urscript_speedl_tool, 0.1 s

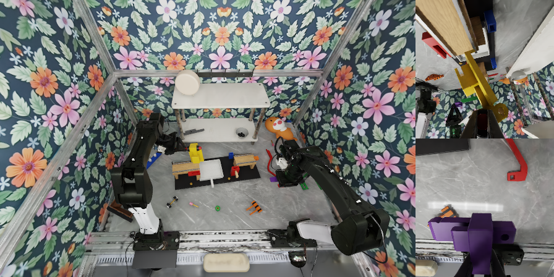R 346 737 324, -1 100 -1, 100 1 6, 17. L -116 688 490, 65 74 15, 0 -19 98, 13. Camera 908, 0 78 63, 100 0 0

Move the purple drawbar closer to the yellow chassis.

speedl(in_tool([0.014, -0.041, -0.001, 0.00, -0.03, -0.70]), a=5) # right
rq_move(255) # right
speedl(in_tool([0.000, 0.000, 0.000, 0.00, 0.00, 0.00]), a=5) # left
rq_move(255) # left
